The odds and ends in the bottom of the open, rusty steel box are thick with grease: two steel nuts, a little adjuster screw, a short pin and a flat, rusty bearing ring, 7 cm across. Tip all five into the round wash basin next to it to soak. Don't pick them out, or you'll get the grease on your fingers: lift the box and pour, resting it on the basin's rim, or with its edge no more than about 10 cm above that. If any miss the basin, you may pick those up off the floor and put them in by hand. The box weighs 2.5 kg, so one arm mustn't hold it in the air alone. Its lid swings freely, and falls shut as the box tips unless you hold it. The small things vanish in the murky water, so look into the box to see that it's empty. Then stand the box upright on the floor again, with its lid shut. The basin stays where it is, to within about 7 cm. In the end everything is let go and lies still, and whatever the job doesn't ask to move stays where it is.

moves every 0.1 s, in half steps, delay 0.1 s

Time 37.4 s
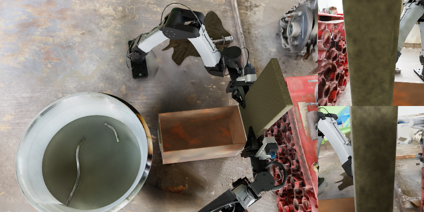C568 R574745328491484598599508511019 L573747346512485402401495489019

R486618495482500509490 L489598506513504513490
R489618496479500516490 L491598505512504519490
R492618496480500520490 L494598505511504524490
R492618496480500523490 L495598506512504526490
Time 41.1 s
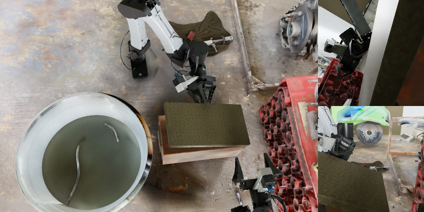C568 R567739302487491599599500513091 L533744345511500401452588495036

L469554506508498458500
L473556518509498465500
L478560527508498471500
L482554542508498481511
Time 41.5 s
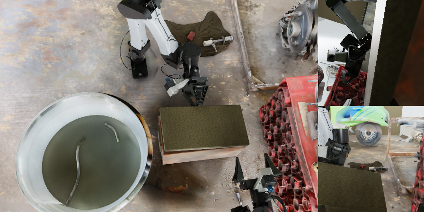C568 R568739302488491599599499512091 L528749348511498401475597496036

L486548554508500491511
L488538570509500498528
L485542572509502505523
L483546556510504510510
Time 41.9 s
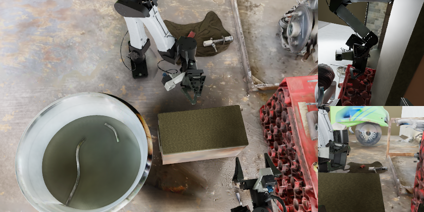C568 R568739302488491599599499512091 L527748356513496401484599494064

L486542544509506515524
L490534536509506518524
L493530530506504518511
L494528525506504518500
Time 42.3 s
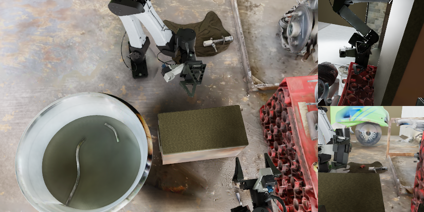C568 R568739302488491599599499512091 L527747364512497401485599495091

L496532521507502519500
L499530518507502519500
L501528517506502518500
L503526518505500516500
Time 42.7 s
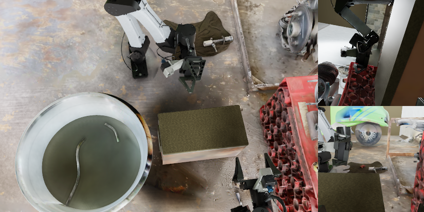C568 R568739302488491599599499512091 L526746367512498401483598496092

L505522516505500516500
L504524512503500518500
L505526506504500515500
L507526502504500515500
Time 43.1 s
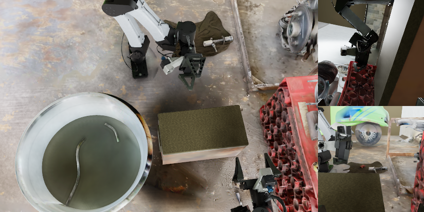C568 R568739302488491599599499512091 L526745369511498401481598496092

L507526502504500515500
L507526502503500513500
L508526501503498513500
L508526501503498513500
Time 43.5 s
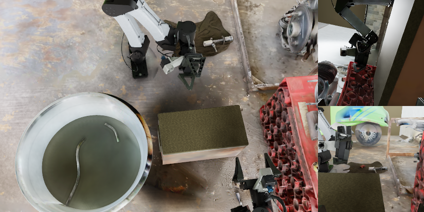C568 R568739302488491599599499512091 L526746369511499401480598497092

L506520501503498510500
L503516500503500508500
L501510502
L501506502
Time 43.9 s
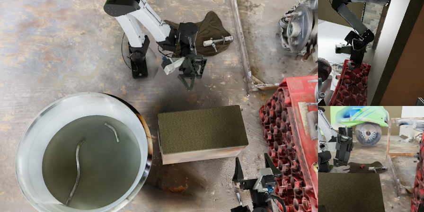C568 R568739302488491599599499512091 L527748369511500401475597498092

hold
hold
hold
hold
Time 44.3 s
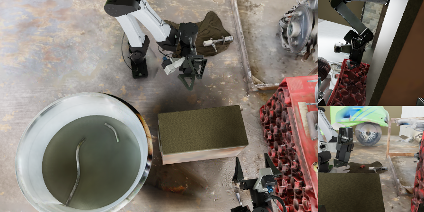C568 R568739302488491599599499512091 L527749370511501401475597498092

hold
hold
hold
hold
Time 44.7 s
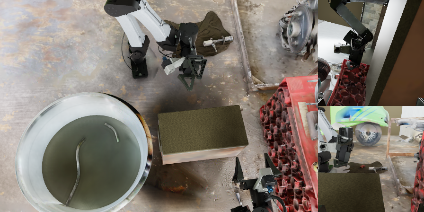C568 R568739302488491599599499512091 L527749370511501401476597498092

hold
hold
hold
hold
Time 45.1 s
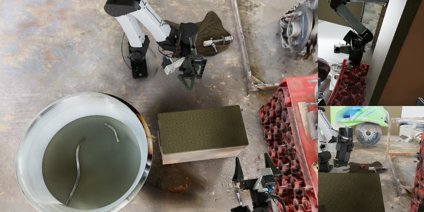C568 R568739302488491599599499512091 L527749370511501401475597498092

hold
hold
hold
hold
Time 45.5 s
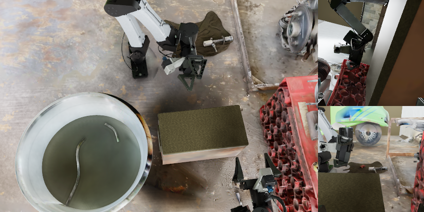C568 R568739302488491599599499512091 L527749370511501401475597498092

done
